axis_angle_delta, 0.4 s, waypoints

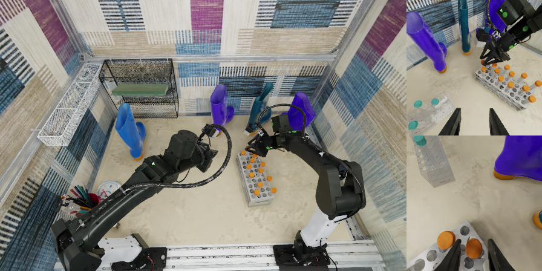R 417 -154 137, 36 61 -71, 86 -50 1, 33. L 287 29 306, 62 -61 -50, -70 -71 0, 31. Camera -114 60 889, 62 0 -78, -2 -100 -1

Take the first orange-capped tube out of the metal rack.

right position: -0.1 0.0 0.0; rotation: 0.02 0.71 0.70 0.7; gripper: 1.5
left position: 0.4 -0.3 -0.2; rotation: -0.66 -0.75 -0.01 4.1; gripper: 4.0
